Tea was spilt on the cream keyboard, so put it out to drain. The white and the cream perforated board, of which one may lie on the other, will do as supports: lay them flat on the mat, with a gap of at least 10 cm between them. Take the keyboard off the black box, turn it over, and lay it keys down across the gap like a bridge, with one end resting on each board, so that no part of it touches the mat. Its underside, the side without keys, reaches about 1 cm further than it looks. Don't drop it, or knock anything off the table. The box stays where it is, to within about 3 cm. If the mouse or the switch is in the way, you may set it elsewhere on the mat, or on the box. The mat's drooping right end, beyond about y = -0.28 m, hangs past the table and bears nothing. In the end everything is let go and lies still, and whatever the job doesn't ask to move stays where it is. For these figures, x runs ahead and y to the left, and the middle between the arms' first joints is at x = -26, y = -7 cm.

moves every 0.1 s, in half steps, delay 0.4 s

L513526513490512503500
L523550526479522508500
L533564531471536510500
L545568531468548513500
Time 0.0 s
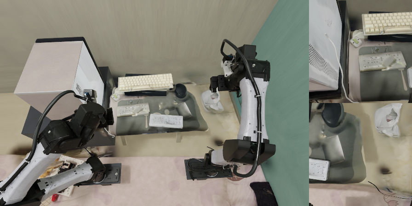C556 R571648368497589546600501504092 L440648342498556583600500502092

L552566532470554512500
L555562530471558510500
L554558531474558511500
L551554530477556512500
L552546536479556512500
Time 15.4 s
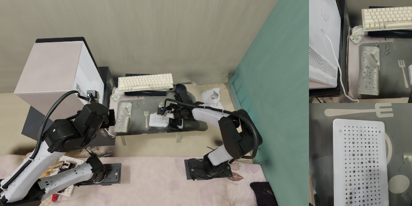C556 R514711365452584527513477596092 L441651343498559581600501502091

R490502492498494504500 L493476497505500497500
R490502492498494504500 L493476497505500497500
R490502492498494504500 L493476497505502497500
R491502494499494503500 L493476497505502497500
R491502494499494503500 L495476496505502497500
R491502494 L497476495505502497500
R492502495 L497476495505502497500
R492502495 L495476496505502497500
R492502495 L495478496505502497500
R492502495 L495476496507502496500
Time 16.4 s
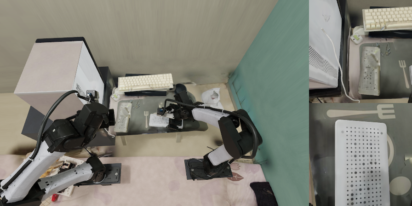C556 R514711364451583526512477597092 L441651343497559581600501503091

R492502495 L498478497505502497500
R494502494 L495478496505502497500
R495500496 L495478496507502496500
R498500497 L495478496507502496500
L497478495505502497500
L498478497505502497500
L496478498505502497500
R500514504497500499500 L495478496505502497500
R501528509 L498478497505502497500
R503538520496502500500 L498478497505502497500
R507538526 L496478498505502497500
R507526535492504502500 L495478496505502497500
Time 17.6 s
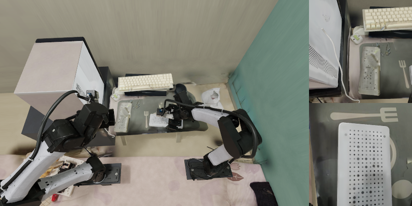C556 R513711364450583525510477597092 L441651343497559581600501503091

R507512547490504503500 L498478497505502497500
R501500551485502507500 L498478497505502497500
R498498546479502508500 L496478498505502497500
R496508521475498506500 L495478496505502497500
R494514501475498506500 L498478497505502497500
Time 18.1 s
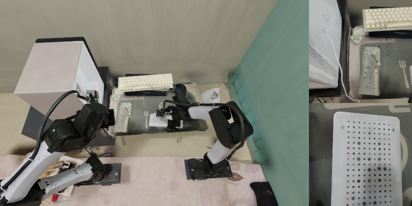C556 R513720366451585520510483598092 L441651343497559581600501503091

R495504503485498507495 L498478497505502497500
R497496507494500506495 L496478498505502497500
R497496507496500505490 L495478496505502497500
R499498505497500502490 L497478495505502497500
R500498507498500501490 L498478497505502497500
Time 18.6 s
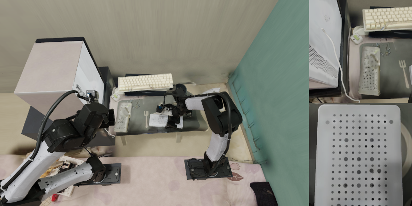C556 R512724369450586505510499600091 L441651343497559581600501503091

R501498509498502501490 L496478498505502497500
R501498509498502501495 L495478496505502497500
R502498508498502501495 L498478497505502497500
R505466527505512501495 L498478497505502497500
R509434549513522502505 L496478498505502497500
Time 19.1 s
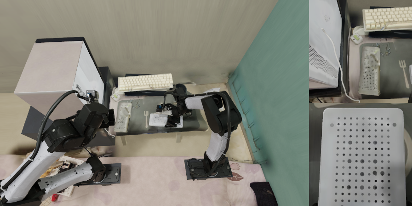C556 R512723369448585504509501600079 L441651343497559581600501503091

R507426542512536500500 L495478496505502497500
R506422536510548501500 L498478497505502497500
R507436531507558503500 L498478497505502497500
R507454524504560502500 L496478498505502497500
R510472517498562501500 L495478496505502497500
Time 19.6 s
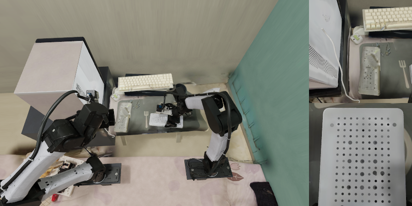C556 R512722369449586505512501599079 L441651343497559581600501503091

R511478519498564501500 L498478497505502497500
R514480522499566503500 L498478497505502497500
R515480524502566503500 L496478498505502497500
R516480523502566503500 L496478498505502497500
R516478523502566503500 L498478497505502497500
